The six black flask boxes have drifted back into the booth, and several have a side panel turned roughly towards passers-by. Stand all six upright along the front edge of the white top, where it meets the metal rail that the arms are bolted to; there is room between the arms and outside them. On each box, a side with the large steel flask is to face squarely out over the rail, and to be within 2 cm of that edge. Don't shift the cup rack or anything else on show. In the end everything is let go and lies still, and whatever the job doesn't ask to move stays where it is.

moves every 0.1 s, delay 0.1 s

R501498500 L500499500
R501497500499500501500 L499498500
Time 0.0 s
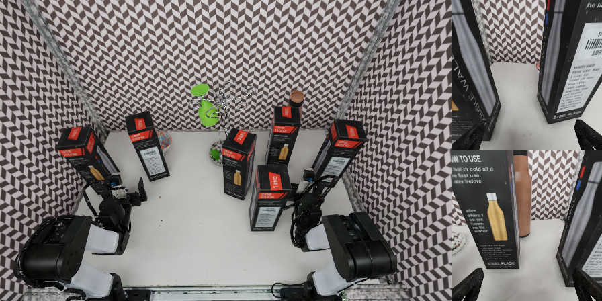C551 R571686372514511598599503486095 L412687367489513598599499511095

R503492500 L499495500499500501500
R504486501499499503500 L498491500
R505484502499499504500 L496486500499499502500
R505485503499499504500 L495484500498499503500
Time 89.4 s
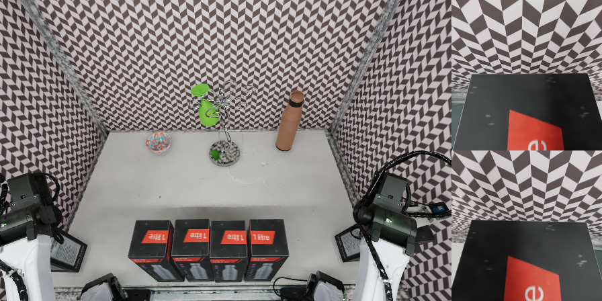C551 R616652306574566513507511401089 L370646301421561508503491600089

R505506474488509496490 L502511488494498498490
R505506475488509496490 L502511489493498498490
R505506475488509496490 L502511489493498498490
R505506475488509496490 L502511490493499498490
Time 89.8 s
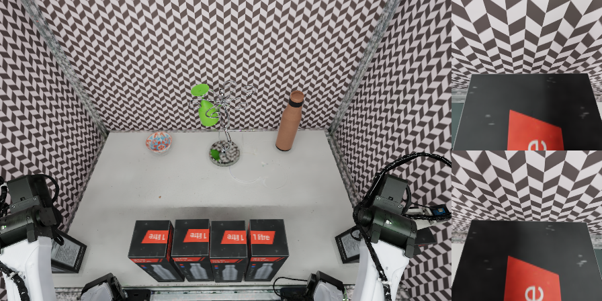C551 R616652305574566512506511401089 L370646300421561508503491600089

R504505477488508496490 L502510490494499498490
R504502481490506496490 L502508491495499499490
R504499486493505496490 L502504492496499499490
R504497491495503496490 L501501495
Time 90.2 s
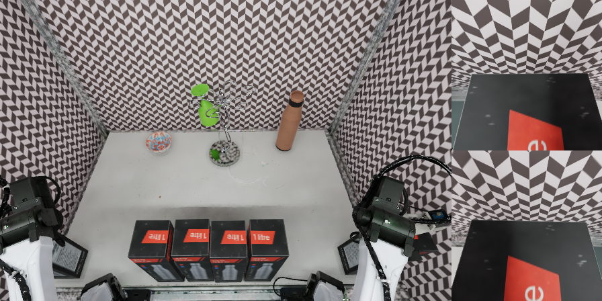C551 R617654301575566503501503400089 L370649299422562505502494600089

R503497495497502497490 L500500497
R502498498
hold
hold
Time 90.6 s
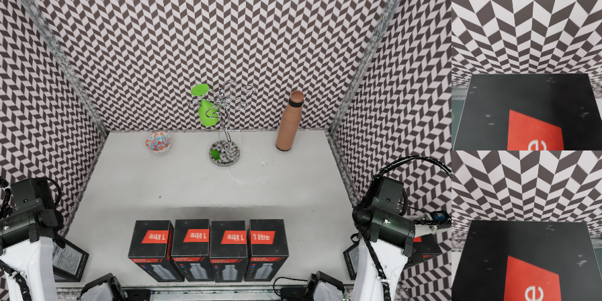C551 R618653299577564499499500400089 L371649298422563504502496600089

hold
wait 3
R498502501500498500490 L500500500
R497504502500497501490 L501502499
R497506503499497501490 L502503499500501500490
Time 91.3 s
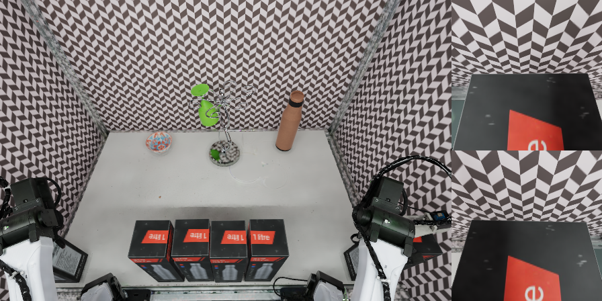C551 R618654299577564499499500400089 L371649297422562503501496600089

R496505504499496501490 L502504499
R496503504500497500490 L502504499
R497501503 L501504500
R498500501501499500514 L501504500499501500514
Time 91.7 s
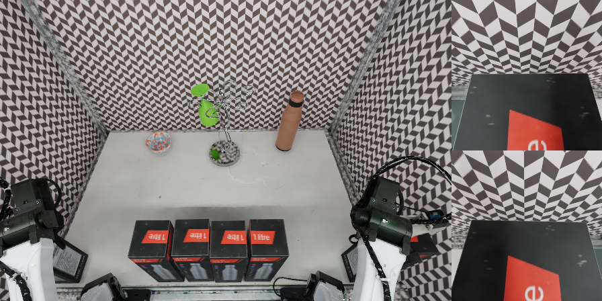C551 R617655300576565500501498400089 L371649297422562503501496600089

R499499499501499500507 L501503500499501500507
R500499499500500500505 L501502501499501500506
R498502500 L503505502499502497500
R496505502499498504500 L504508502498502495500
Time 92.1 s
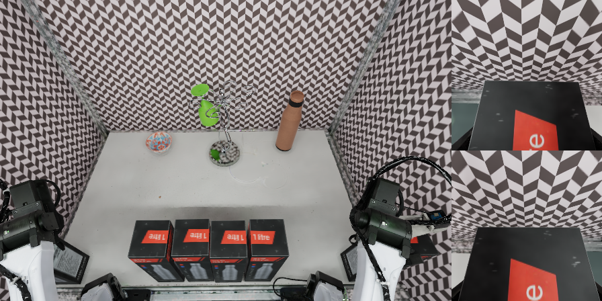C551 R618653299579561500500501400093 L370647296419559503500495600094

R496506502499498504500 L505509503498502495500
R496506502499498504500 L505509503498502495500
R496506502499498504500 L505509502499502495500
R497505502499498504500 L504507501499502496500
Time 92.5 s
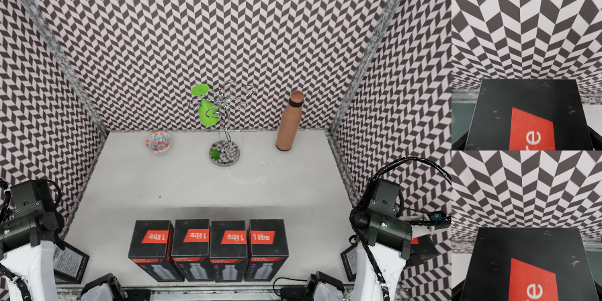C551 R618653299579562500500501400093 L370648296420559503501496600094

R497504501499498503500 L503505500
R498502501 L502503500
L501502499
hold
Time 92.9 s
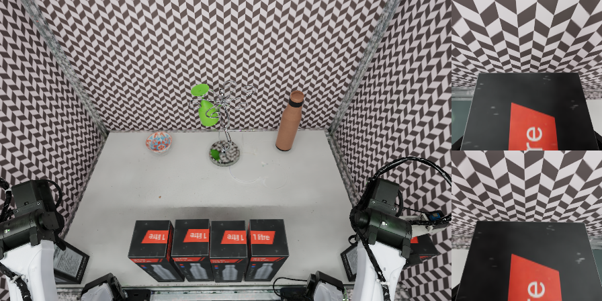C551 R617655299577564501501500400093 L371649297422562504502496600094

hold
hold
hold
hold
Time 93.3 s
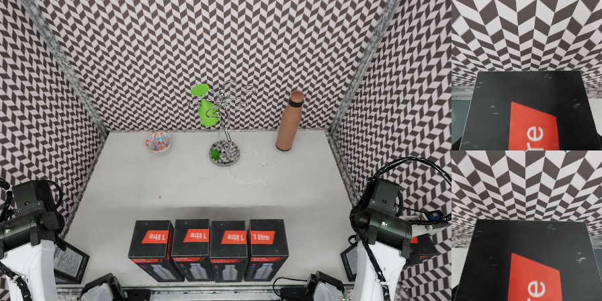C551 R617655300577564501502500400093 L371650297422562504502497600094

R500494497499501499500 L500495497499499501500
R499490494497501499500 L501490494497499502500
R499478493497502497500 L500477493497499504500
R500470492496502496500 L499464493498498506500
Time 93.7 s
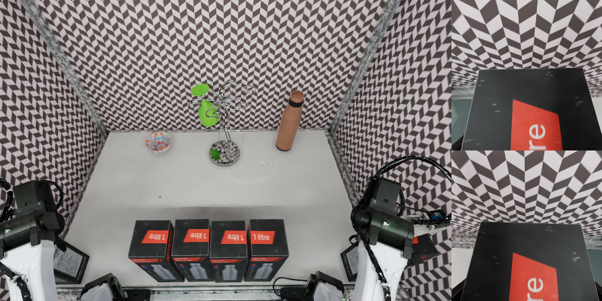C551 R616652299577564502502500400093 L372650296422563503503498600094

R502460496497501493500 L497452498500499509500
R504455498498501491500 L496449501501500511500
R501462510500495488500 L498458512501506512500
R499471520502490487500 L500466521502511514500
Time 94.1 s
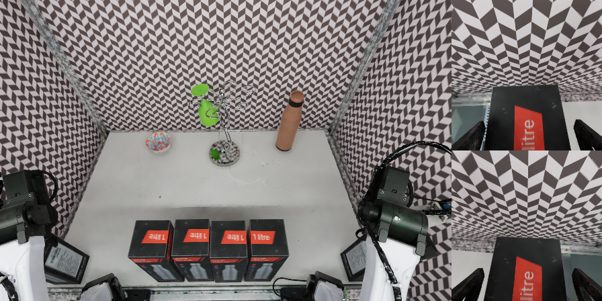C551 R616639300580560505505501400093 L372637297419558507506497600094

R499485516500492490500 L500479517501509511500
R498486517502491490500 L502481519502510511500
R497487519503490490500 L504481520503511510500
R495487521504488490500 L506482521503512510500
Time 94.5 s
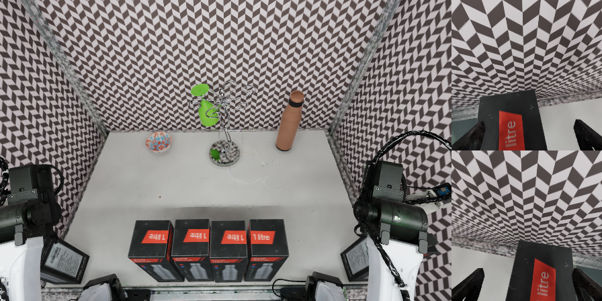C551 R614635307583554516518501402093 L374632304416551518519497598094

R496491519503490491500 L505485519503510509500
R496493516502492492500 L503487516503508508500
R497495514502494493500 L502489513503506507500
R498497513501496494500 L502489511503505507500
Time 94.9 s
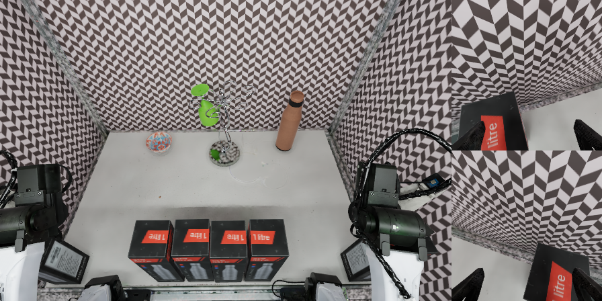C551 R611631312583548529532503405093 L377630309416547529532497595094

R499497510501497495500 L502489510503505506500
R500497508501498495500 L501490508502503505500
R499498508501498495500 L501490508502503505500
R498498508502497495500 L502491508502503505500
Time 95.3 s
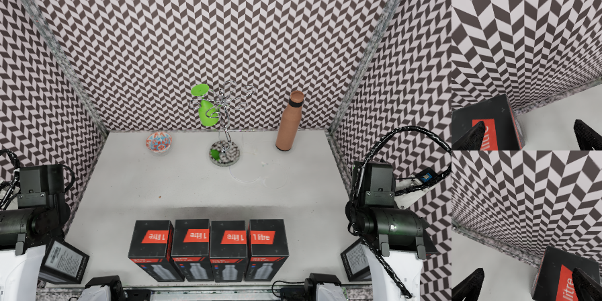C551 R610631315582546534537503407093 L378629312417544535537497593094

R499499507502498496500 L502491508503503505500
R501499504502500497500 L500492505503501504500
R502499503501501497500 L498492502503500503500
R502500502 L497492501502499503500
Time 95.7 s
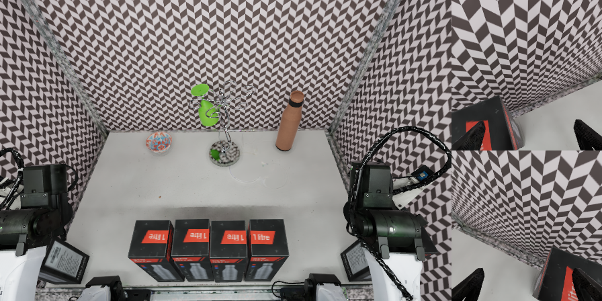C551 R609630317581544538541503409093 L379628314418543538541498591094

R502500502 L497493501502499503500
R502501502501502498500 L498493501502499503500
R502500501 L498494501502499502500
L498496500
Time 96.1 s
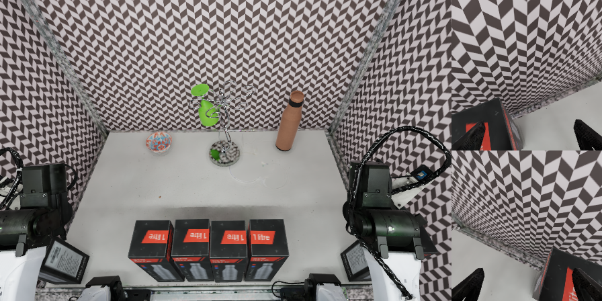C551 R609630317582543537540502409093 L379627314417541538541498591094

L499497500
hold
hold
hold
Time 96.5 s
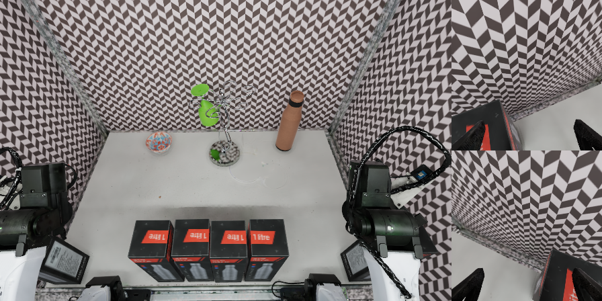C551 R610630317583542537539503408093 L379626314417540538541497591094

hold
hold
hold
hold
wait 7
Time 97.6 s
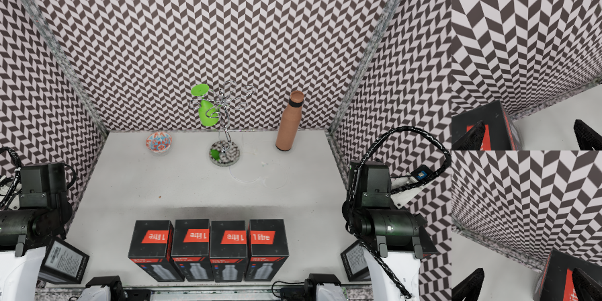C551 R610630317583542537539503408093 L379626314417540538541497591094

done
